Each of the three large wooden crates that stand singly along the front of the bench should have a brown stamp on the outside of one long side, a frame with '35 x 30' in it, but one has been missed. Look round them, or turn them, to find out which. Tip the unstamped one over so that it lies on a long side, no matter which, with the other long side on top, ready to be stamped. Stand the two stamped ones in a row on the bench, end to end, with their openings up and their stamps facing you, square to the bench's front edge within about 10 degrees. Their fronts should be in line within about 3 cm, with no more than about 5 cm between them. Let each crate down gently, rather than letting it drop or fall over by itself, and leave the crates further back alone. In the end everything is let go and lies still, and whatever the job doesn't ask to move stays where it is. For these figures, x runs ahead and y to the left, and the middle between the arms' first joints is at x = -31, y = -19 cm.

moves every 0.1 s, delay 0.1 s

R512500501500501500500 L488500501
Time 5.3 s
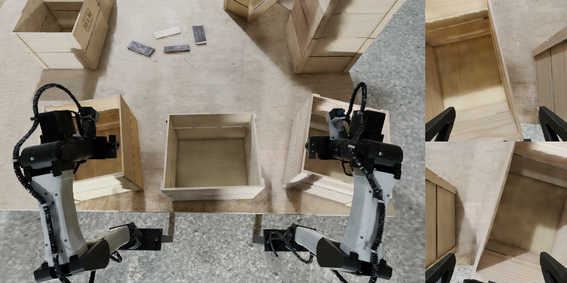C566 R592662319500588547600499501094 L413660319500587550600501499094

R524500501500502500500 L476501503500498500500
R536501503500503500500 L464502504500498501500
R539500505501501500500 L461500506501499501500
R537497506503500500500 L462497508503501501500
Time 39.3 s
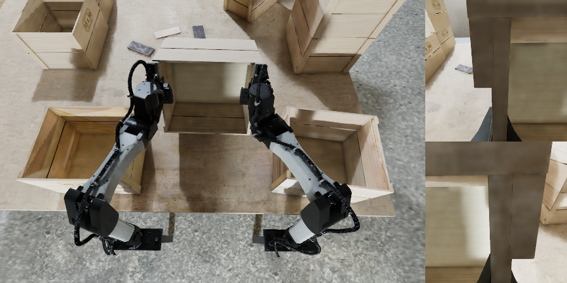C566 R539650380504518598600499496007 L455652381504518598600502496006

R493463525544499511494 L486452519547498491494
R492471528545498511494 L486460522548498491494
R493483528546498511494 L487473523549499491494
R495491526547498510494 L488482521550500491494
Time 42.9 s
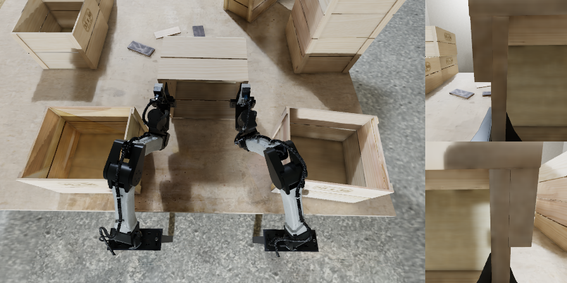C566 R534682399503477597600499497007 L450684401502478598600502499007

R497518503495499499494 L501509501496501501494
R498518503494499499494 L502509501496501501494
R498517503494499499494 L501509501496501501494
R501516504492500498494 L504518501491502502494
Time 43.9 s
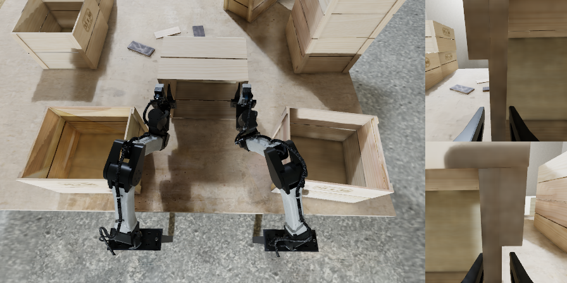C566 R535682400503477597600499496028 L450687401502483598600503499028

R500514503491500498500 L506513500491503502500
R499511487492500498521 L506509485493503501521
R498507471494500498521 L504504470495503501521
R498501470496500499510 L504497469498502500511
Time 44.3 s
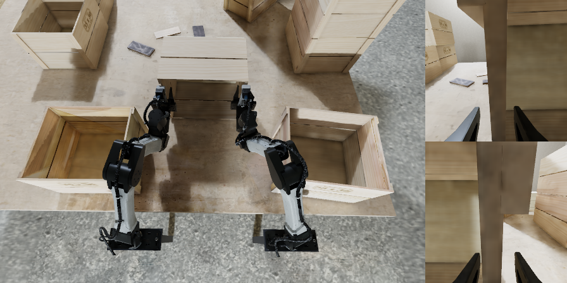C566 R536687398503484599600497496044 L449693399503491600600505498043

R496488467 L506484467
R493481462503500501500 L506477464505502499500
R494479455504500502500 L506474457506501499500
R495479467505501502500 L507473470507501498500
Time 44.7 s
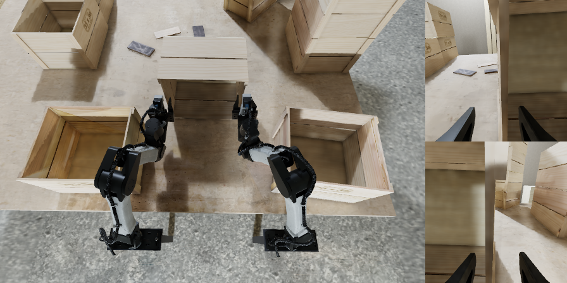C566 R536688385502490599600494498048 L448695386504497600600506496049

R505470479503503499518 L504465481506500499500
R515465487500504496518 L499461488505499500500
R532459482493506491509 L495457484500498501500
R543457478487508486500 L493457481495498503500
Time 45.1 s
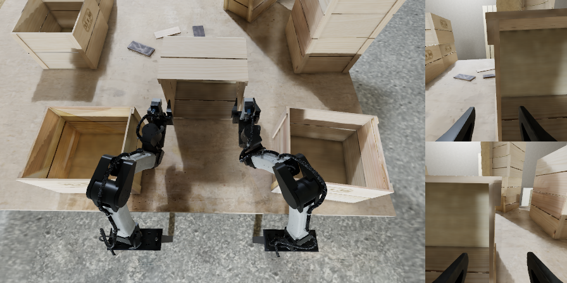C566 R538677378503487599600495496066 L449684380505491599600505495049

R547468479483508484500 L492465480491498504500
R542485483480507483500 L491476481488497505500
R534506486476506482500 L490488484486497506500
R519522493478503484500 L492502491487497505500
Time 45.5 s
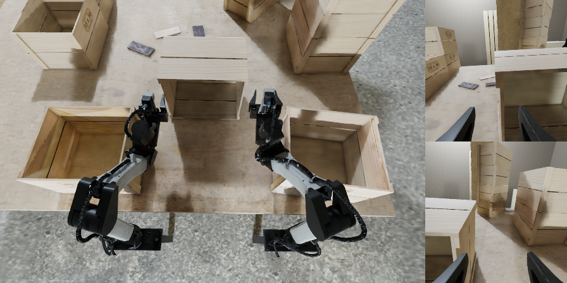C566 R554660371512494599598486488066 L447668373506494600600507495049

R520517491478503486500 L490498490487497505500
R524506488480502487500 L488489488488497505500
R532493484480503488500 L486476483489496505500
R522486488487501491500 L489473488494497503500
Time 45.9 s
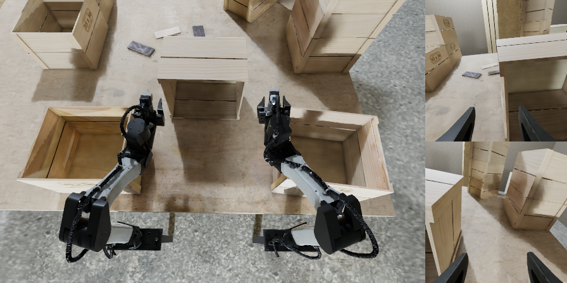C566 R564663368518512598595474485066 L444668369504507600599511495049

R521487487486500492500 L490473487493497503500
R522495486483500492500 L487481485489497504500
R529496484480500492500 L485478481487497504500
R521494487485499494500 L488479485491497503500
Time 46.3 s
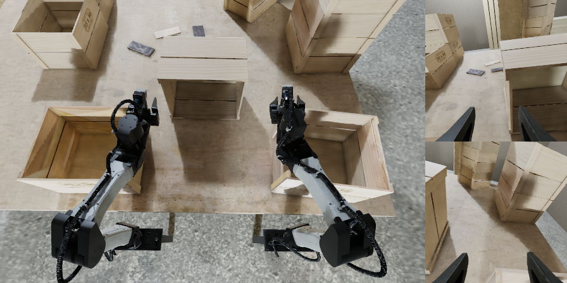C566 R574658364524521595593467484066 L441660364502514599599513496049

R520494485484499495500 L489479483491498503500
R522497483482498495500 L489485481488498503500
R529495481480499495500 L486482477487498503500
R522496483485499496500 L489481481491498502500
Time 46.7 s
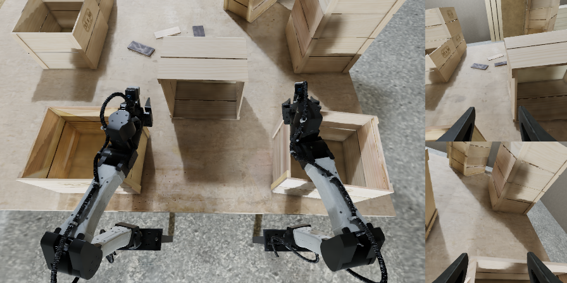C566 R582655361527531591592464485066 L438655360500521598599514496049

R520497481484498497500 L489482479491498502500
R523501480482497498500 L489486477488499502500
R530498479480498499500 L486484474487498502500
R521500484484498499500 L489485478491499501500
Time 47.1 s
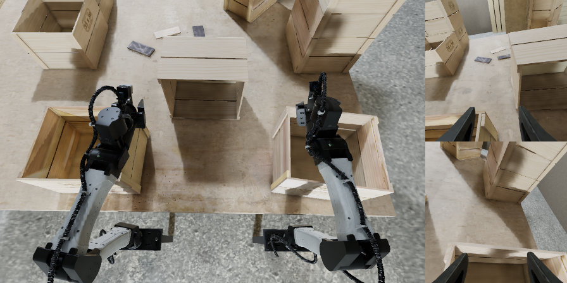C566 R592652355531542585591461486066 L434650354498530595599516497049

R518508484483497501500 L491487476490500500500
R520517485479496502500 L490491475488500500500
R529516483478497503500 L489488473487500500500
R521514488482497503500 L492490478490500500500
